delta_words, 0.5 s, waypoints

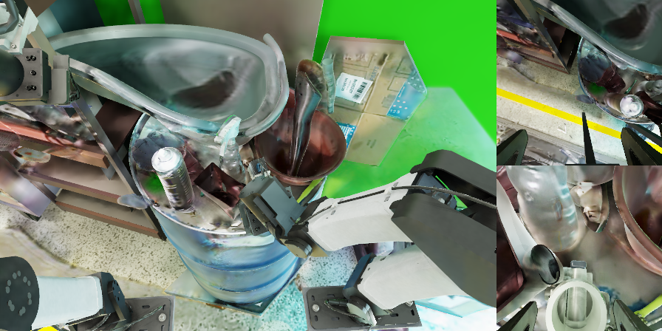R 24 654 330, -24 73 64, 93 -1 36, 73. L -315 343 359, -4 86 50, 100 1 6, 92. Camera 715, -1 83 55, 100 1 0

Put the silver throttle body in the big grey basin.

R right 2 down 4 near 2 tipnear 1 open 1 L right 0
